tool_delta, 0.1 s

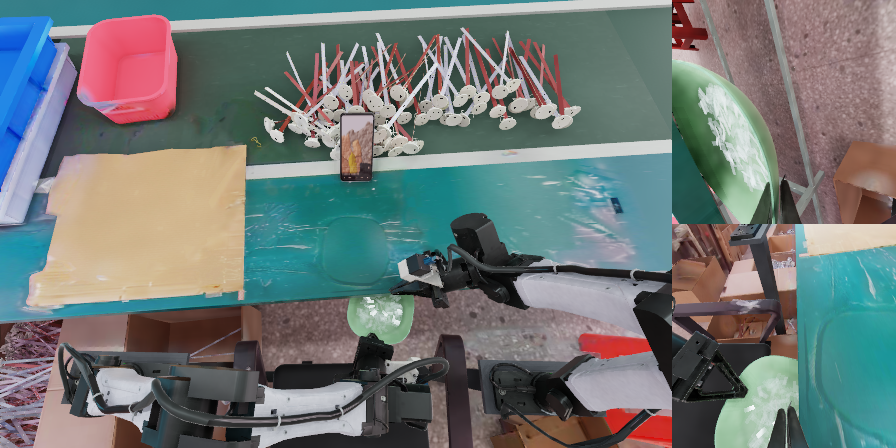R 121 676 129, -87 46 -15, -10 13 99, 0. L 78 773 42, 13 78 61, -20 63 -75, 4. Camera 730, 0 93 37, 100 0 0

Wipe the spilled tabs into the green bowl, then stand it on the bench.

R512516454492502492500 L500500500500500500496
